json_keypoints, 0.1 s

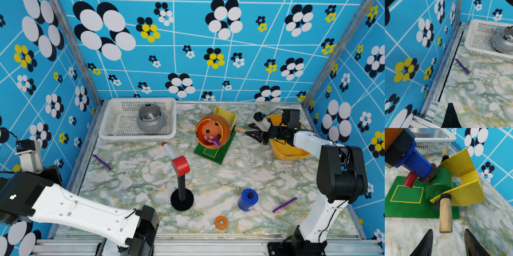R 468 -188 123, 48 74 -47, 87 -46 18, 41. L 152 473 326, 73 27 -63, 31 -95 -4, 0. Camera -126 86 876, 62 -2 -78, -1 -100 2
{"right": {"points": [410.2, -276.2, 180.1, 441.6, -174.0, 117.7, 494.7, -201.8, 128.7]}, "left": {"points": [63.9, 440.2, 401.5, 154.7, 463.0, 325.8, 148.5, 482.0, 326.7]}}

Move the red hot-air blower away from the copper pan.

{"right": {"points": [409.9, -276.2, 179.9, 441.8, -174.2, 117.6, 494.3, -201.7, 128.5]}, "left": {"points": [62.1, 443.5, 378.5, 156.4, 465.3, 306.8, 150.8, 484.5, 308.1]}}
